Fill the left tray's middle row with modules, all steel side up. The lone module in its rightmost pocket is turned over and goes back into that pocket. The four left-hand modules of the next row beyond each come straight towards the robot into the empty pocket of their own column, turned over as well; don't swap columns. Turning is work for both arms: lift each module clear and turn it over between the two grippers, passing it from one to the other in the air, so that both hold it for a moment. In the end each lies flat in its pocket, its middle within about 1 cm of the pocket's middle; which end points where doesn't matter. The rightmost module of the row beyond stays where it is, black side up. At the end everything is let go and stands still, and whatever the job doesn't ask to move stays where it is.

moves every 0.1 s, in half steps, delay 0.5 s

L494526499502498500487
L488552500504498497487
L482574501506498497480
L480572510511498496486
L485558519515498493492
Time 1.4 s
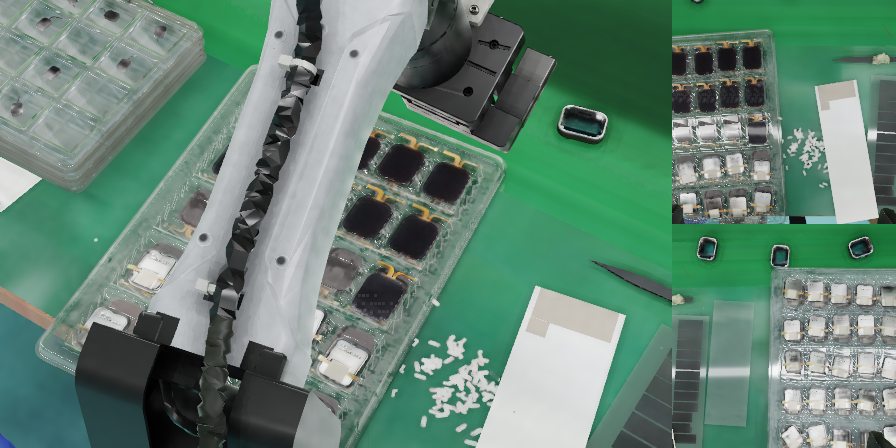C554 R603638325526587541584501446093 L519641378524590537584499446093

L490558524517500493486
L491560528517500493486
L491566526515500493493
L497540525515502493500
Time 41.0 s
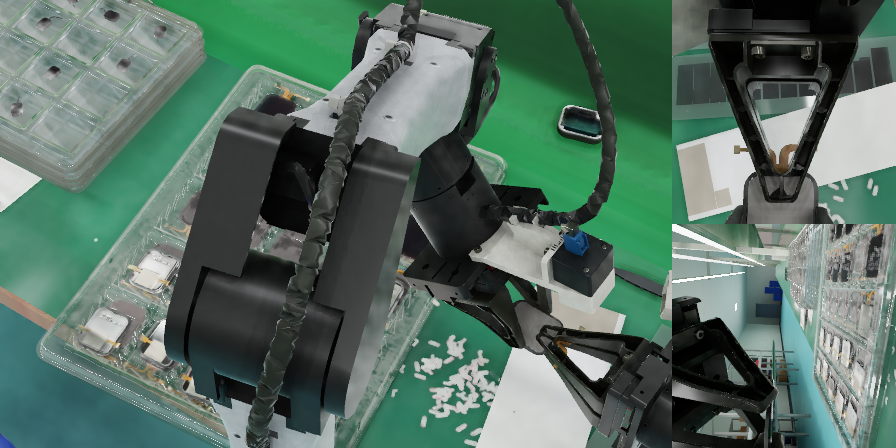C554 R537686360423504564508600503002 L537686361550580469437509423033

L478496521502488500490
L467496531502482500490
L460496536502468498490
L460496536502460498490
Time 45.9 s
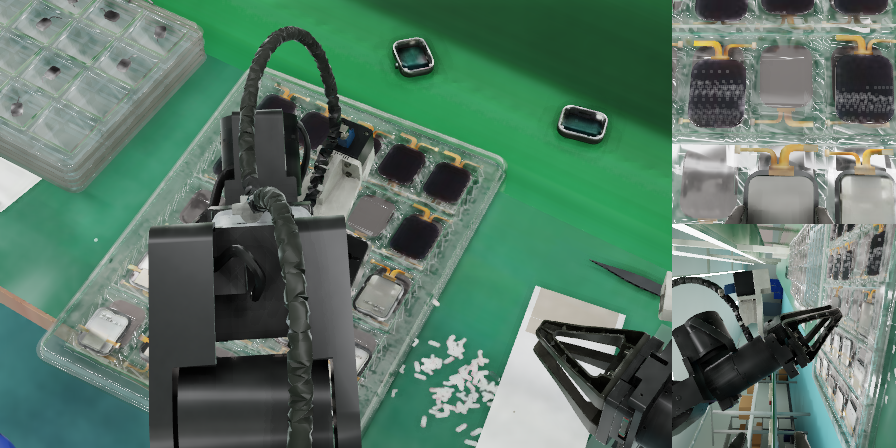C554 R537686359422504563508600504024 L499708393525581553589502454033

hold
L500496502
hold
L502508498498500498490
L501520494492500500490
L502528489489500498490
L502534487487500498490
L502526489489500498490
L502520491492500500490
L501512494496500499514
L501508496498500498508
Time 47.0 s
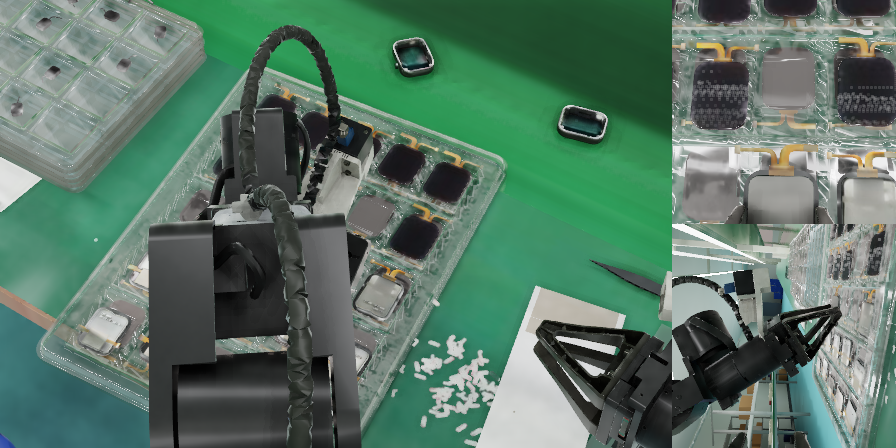C554 R537686359422504563508600504024 L499709392526582551589501454033

L500502498500500500505
L500498500
L499478506508500500500
L498460513516500501500
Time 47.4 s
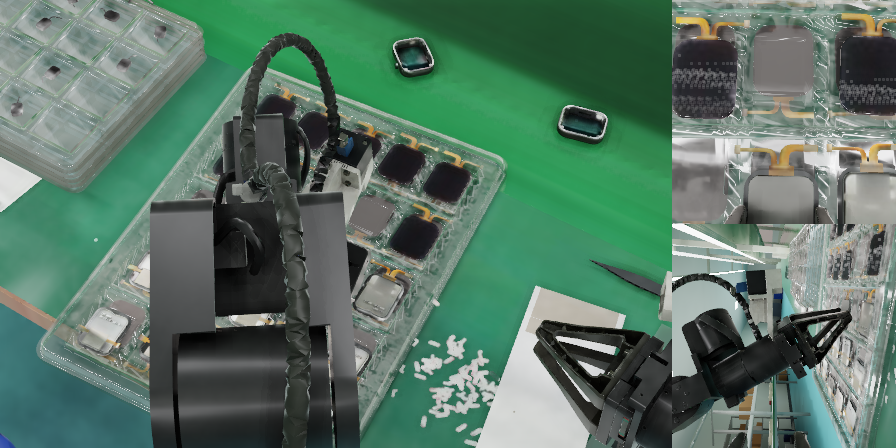C554 R537686359422504563508600504024 L499712392526584548589499454036

L501446535515500501500
L500446551506500501500
L497470568498500500505
L493498560492498500505
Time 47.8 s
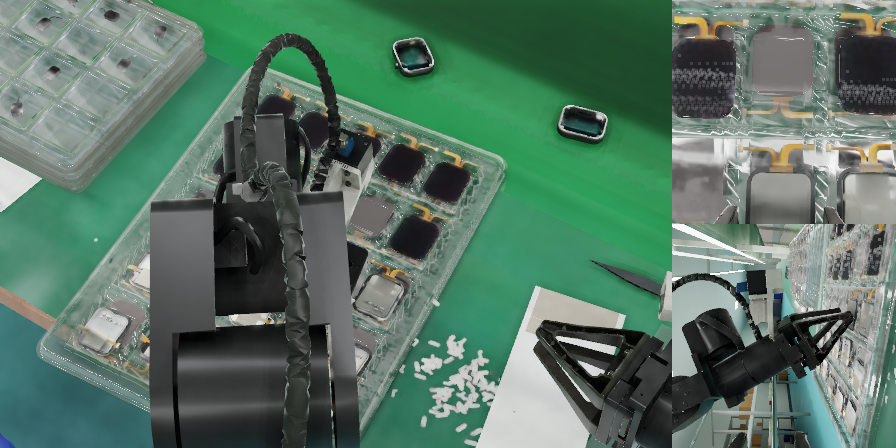C554 R537686359422504563508600504024 L499711392526583549589500454042

L494524542487498498500
L493528528487498498500
L493518518492498500500
L494518513494500499500
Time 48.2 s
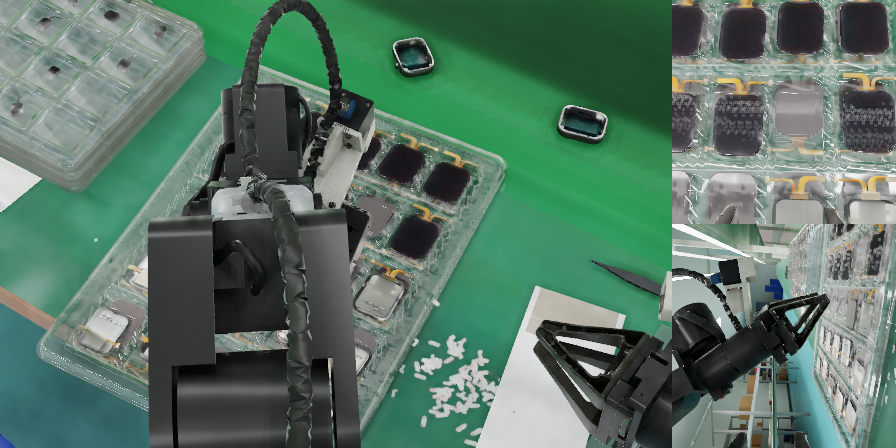C554 R537686359422504563508600504024 L499700402525578557589505454043

L496526509492500500500
L495530507492500500500
L497530507494500499500
L495524507
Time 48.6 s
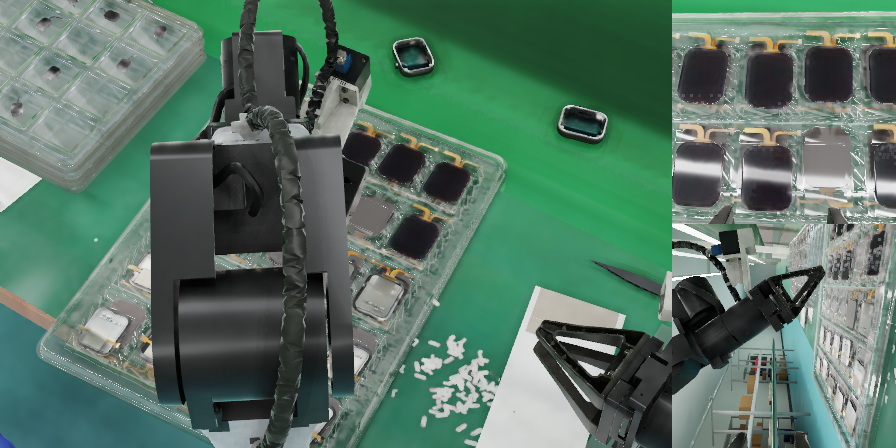C554 R537686359422504563508600504024 L498702409526580554589503454046

L496522511
L494520513
L494518513
L496512509
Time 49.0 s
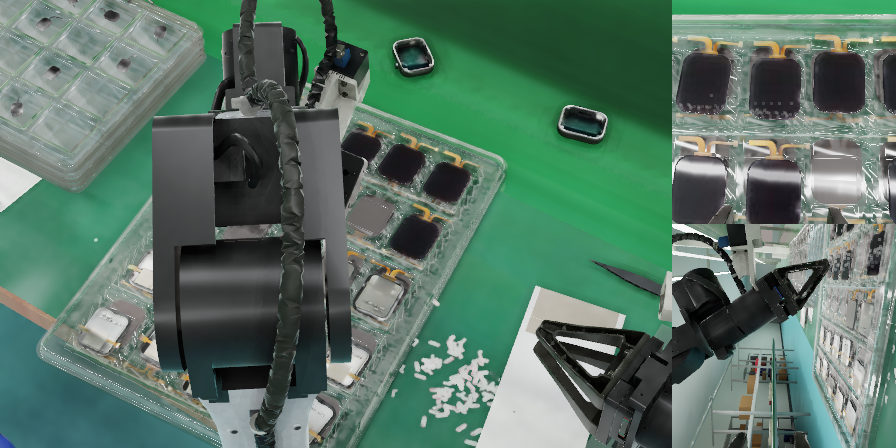C554 R537686359422504563508600504024 L498705410526582552589501454046

L495508507
L497506505
L496506503
L496508501
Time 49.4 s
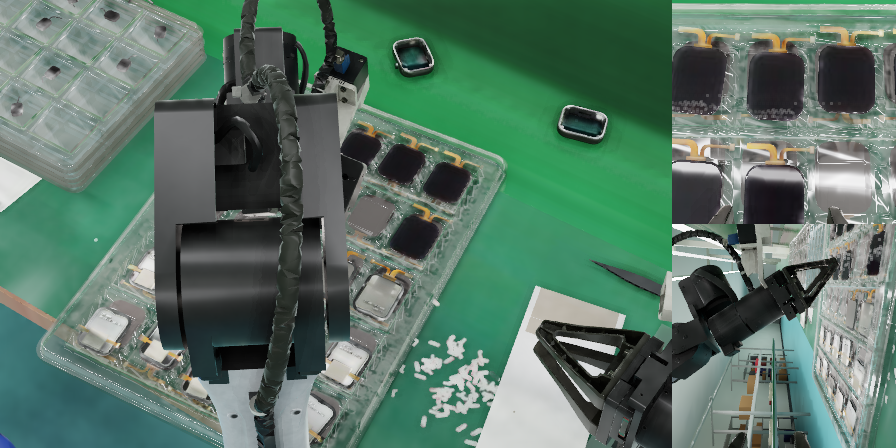C554 R537686359422504563508600504024 L498708412526582551589501454046

L496508501
L496508501
L496506501
hold
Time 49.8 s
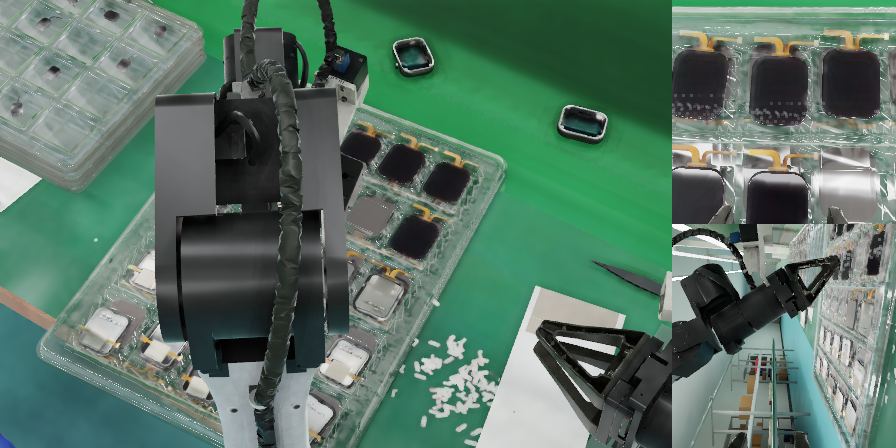C554 R537686359422504563508600504024 L498708412526582552589501454046

hold
hold
hold
hold
L500508498496500501500
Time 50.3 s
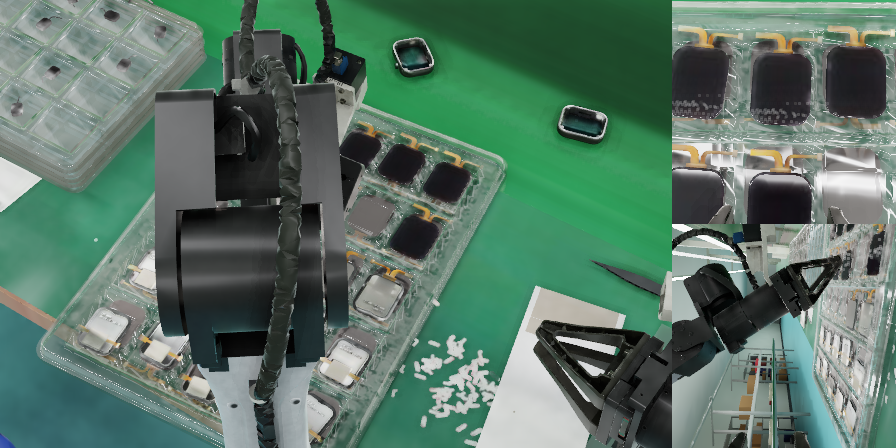C554 R537686359422504563508600504024 L498709413526582551589501454046

L499518494492500500500
L498524492492500500500
L500526488490500500500
L502522487492500500500
L502520487492500500500
L502516489494500499500
L502514489494500501500
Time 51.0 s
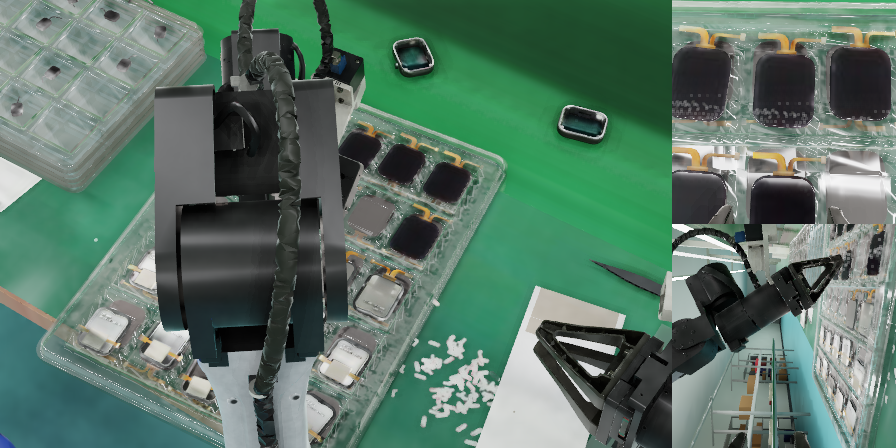C554 R537686359422504563508600504024 L497710413526582550589500454046

L500510492494500501479
L500510492494500501479
L500508492496500501488
L502504489496500501492
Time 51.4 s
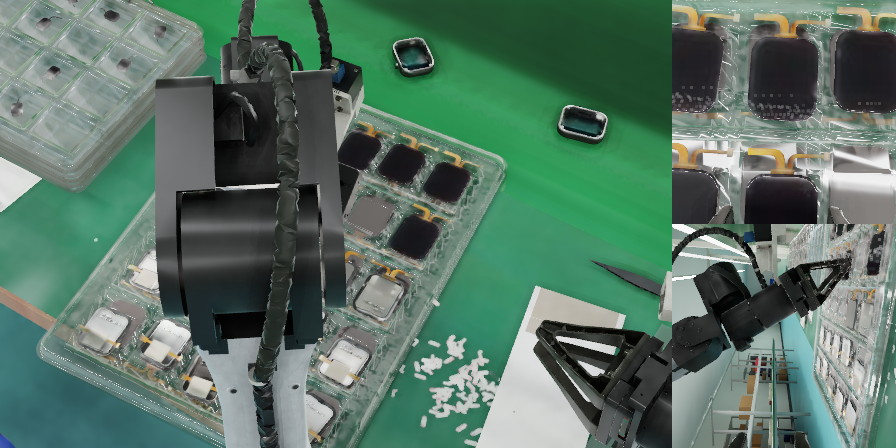C554 R537686359422504563508600504024 L497713412526584548589499454046

L501490494502500500492
L500474498506500501492
L500456502511500502490
L499438506517500503490
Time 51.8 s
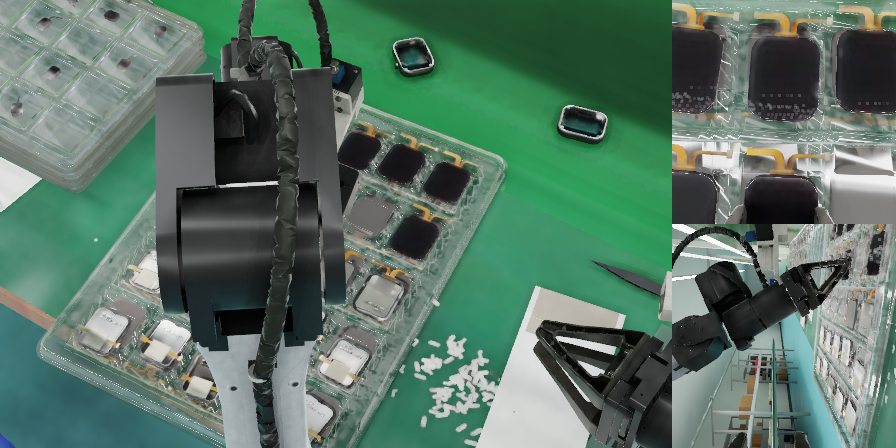C554 R537686359422504563508600504024 L497713413526584548589499454033

L506428499515516501490
L510428488511532502490
L519436472504544501490
L528442458502552502490
L540450441500556502490
L544458434500558502490
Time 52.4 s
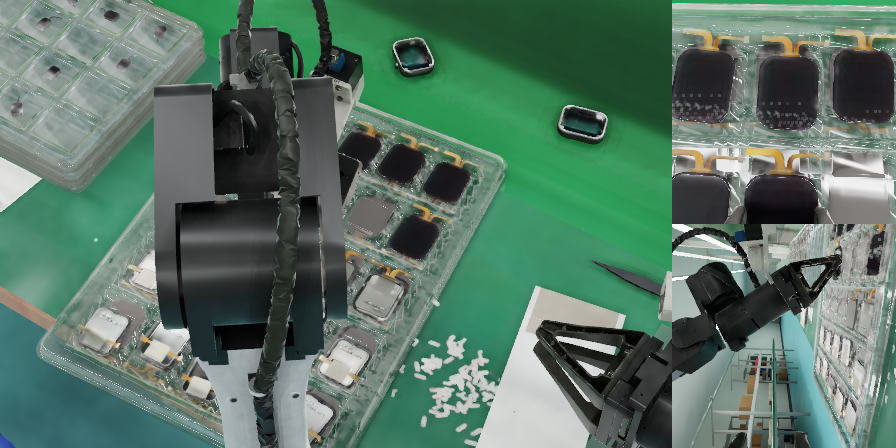C554 R537686359422504563508600504024 L497707414526581553588502453033

L545462430500558500490
L545464430500558500490
L545466430500558500490
L547466428500558500490
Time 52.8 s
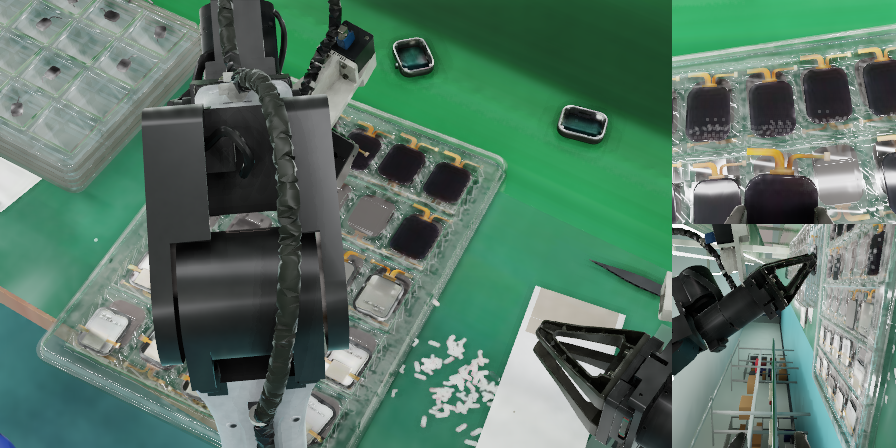C554 R537686359422504563508600504024 L500698411536579549577504436033

L551468425500558500490
L552470423500560498490
L554472422502560498490
L554474420502560498490
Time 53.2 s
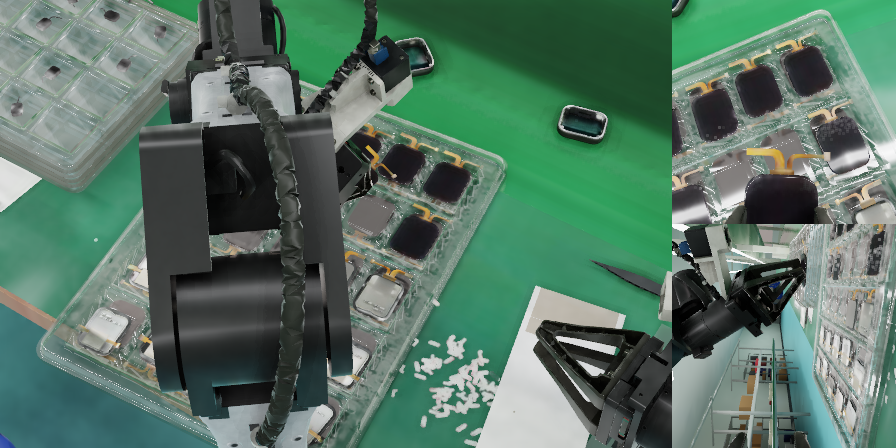C554 R537686359422504563508600504024 L505694403547580538557505418033

L553474418500560498490
L551472419500560498490
L549474419500558498490
L549476417500558498490
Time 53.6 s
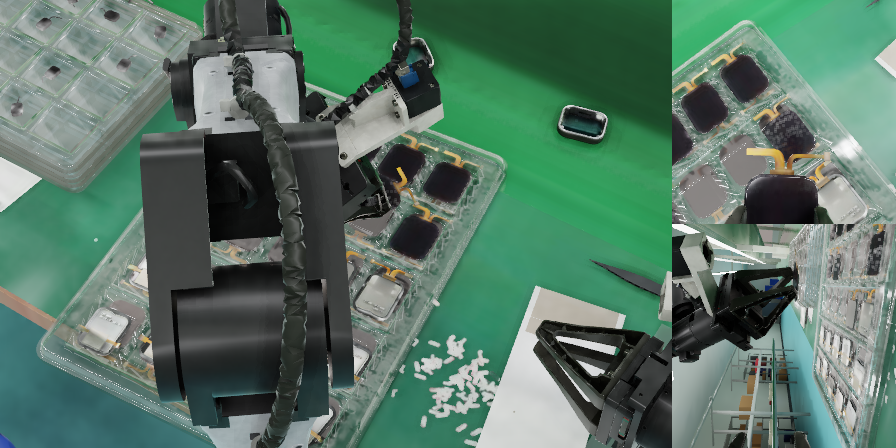C554 R537686359422504563508600504024 L510691396554580525534506406033

L549478415497558496490
L545478418497556496490
L534480434495540497490
L529484437495536497490
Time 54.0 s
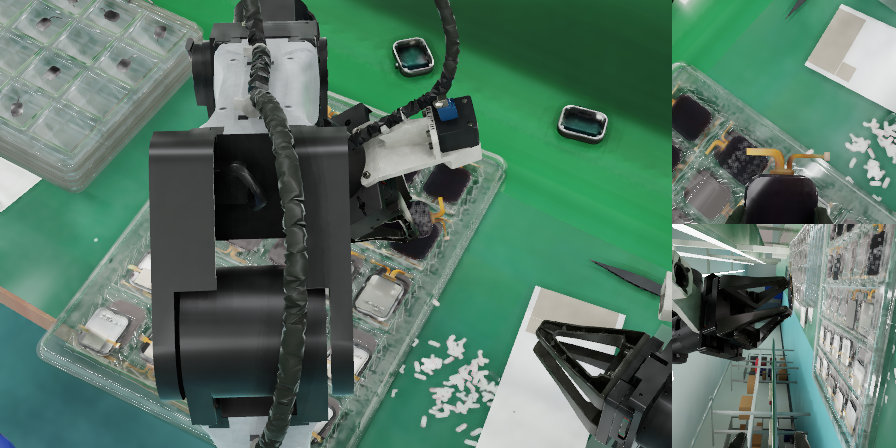C554 R537686359422504563508600504024 L516689387558580511506509401033

L525486442493532497490
L526484444493530497490
L523486449494526499490
L519488451492524500490
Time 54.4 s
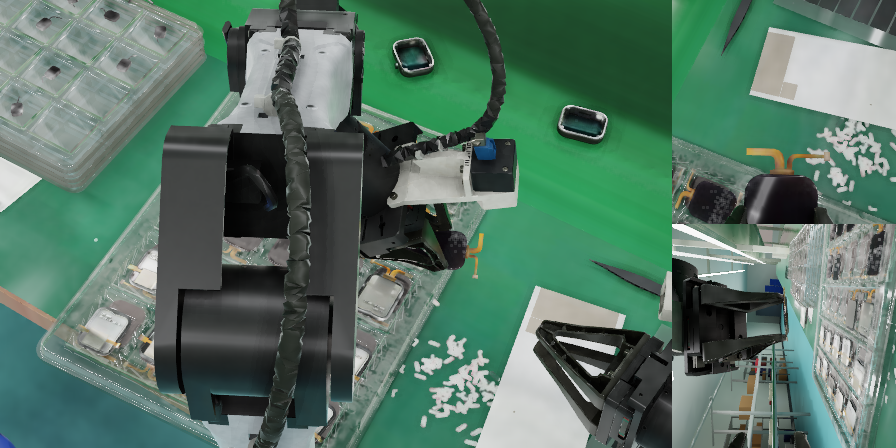C554 R537686359422504563508600504024 L522688379559581497480510403033

L516490454492524500490
L514490455492524500490
L512492455490524502490
L512496455490524502490
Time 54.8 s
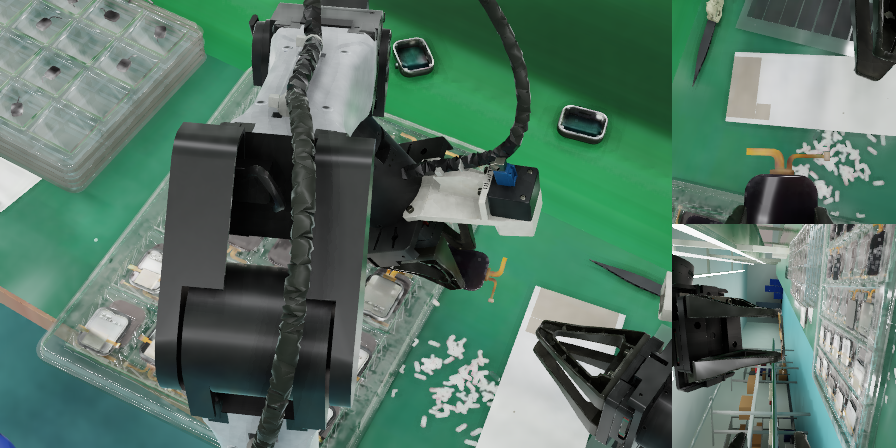C554 R537686359422504563508600504024 L526687375558581489467512406033

L506498460488518502490
L501498465488512502490
L498498470488506502490
L499496472488504502490
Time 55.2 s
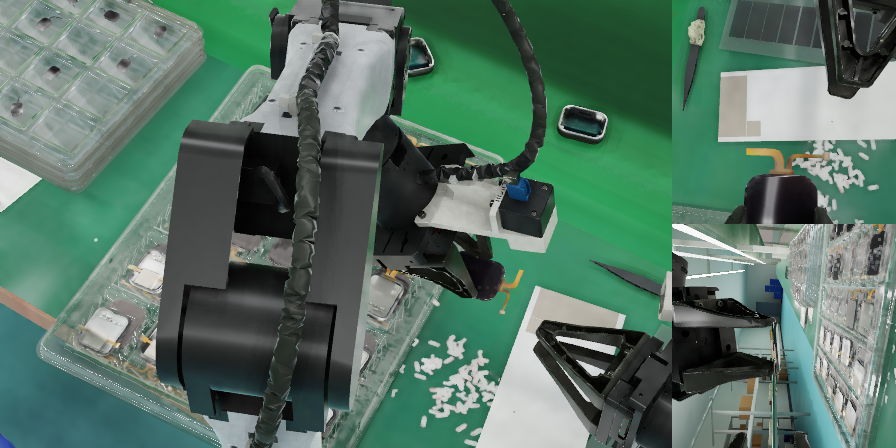C554 R537686359422504563508600504024 L528686372557581485457513411033

L499496472489504504490
L499496472489504504490
L499498476491504504490
L499498482492502502490
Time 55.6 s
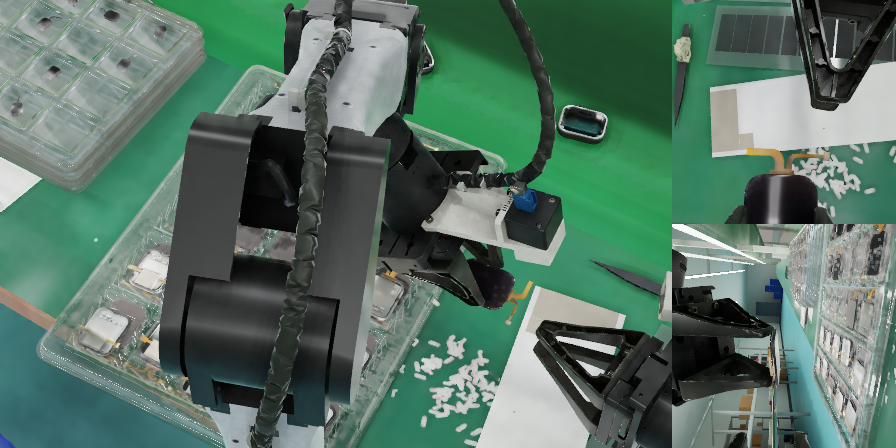C554 R537686359422504563508600504024 L529686371556580481452514413033

L498500490
L499500496
hold
hold
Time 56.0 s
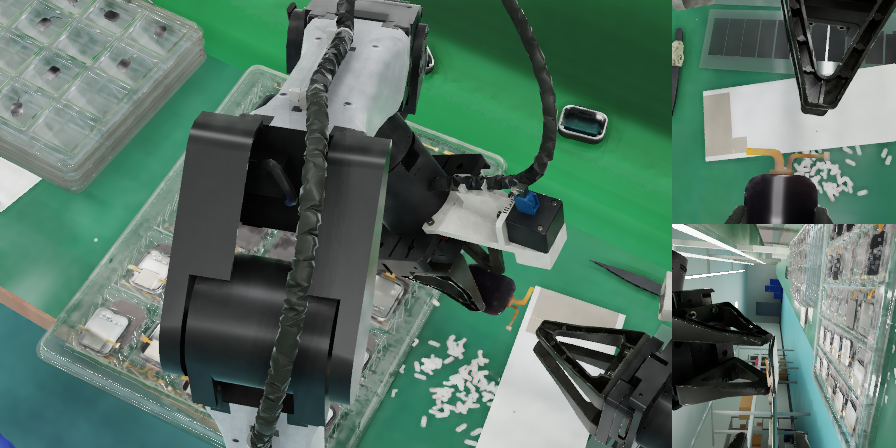C554 R537686359422504563508600504024 L529686368555580478450510414033

hold
L513500493502506500490
L523500483502512500490
L535500473502520500490
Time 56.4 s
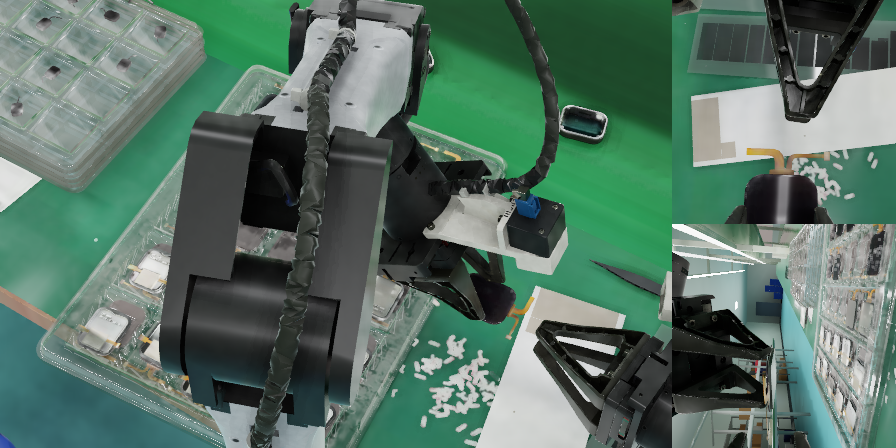C554 R537686359422504563508600504024 L529686367555580476450508414033

L539500470502522500490
L533500471502518500490
L528500476502516500490
R500500500500500500476 L516500487502508500490
R500500500500500500476 L507500495
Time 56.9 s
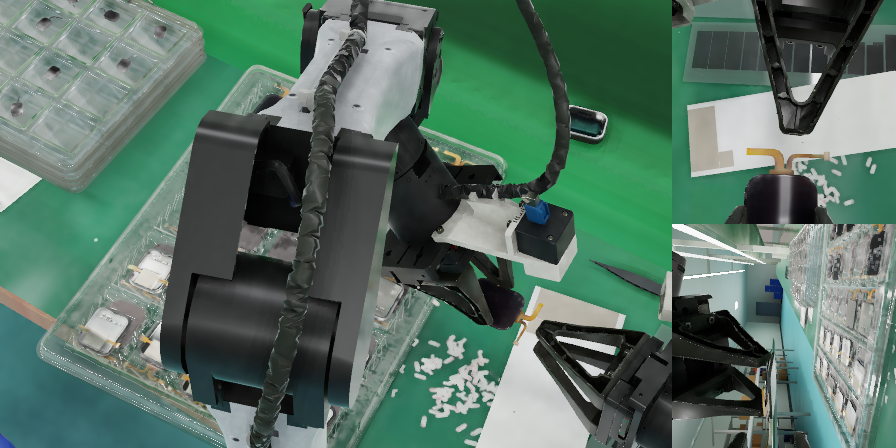C554 R537686359422504563508600504024 L532686365553580472445508417033

R500500500500500500492
hold
hold
L500500502
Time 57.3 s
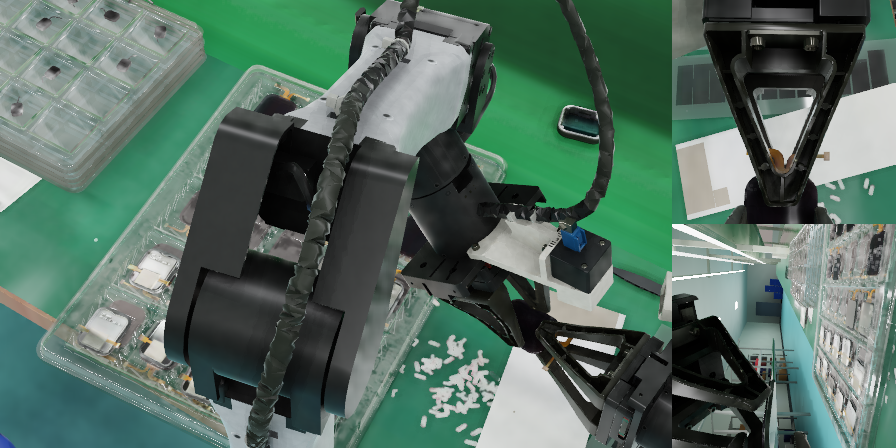C554 R537686359422504563508600504008 L537686360550580467437508423033

hold
L498500502
hold
L499500504
L499500504502498500519
L497500507502496500519
R500498500532498473499 L488500512500492500514
R500498500563496449499 L479500518500488500500
R500498500597494422499 L472500522500484500500
